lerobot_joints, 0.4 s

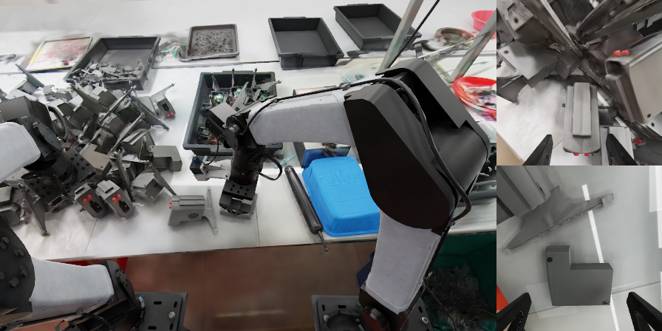R joints 44 107 71 -46 -4 -36, 253 29 51, 4 15 -99, 98 -19 1, 95. L joints 31 75 45 -36 -9 -22, 240 402 99, 28 34 -90, 80 -59 2, 53. Camera -73 -6 569, 63 2 -78, 2 -100 -1
{"right_j1.pos": 43.5, "right_j2.pos": 106.6, "right_j3.pos": 70.6, "right_j4.pos": -46.3, "right_j5.pos": -4.4, "right_j6.pos": -35.5, "right_grip.pos": 100, "left_j1.pos": 30.6, "left_j2.pos": 75.0, "left_j3.pos": 44.9, "left_j4.pos": -35.5, "left_j5.pos": -8.6, "left_j6.pos": -21.7, "left_grip.pos": 56}

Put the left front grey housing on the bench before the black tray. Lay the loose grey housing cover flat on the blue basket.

{"right_j1.pos": 44.0, "right_j2.pos": 111.4, "right_j3.pos": 70.5, "right_j4.pos": -42.3, "right_j5.pos": -4.8, "right_j6.pos": -36.0, "right_grip.pos": 100, "left_j1.pos": 31.9, "left_j2.pos": 81.9, "left_j3.pos": 45.0, "left_j4.pos": -28.7, "left_j5.pos": -8.0, "left_j6.pos": -19.4, "left_grip.pos": 55}
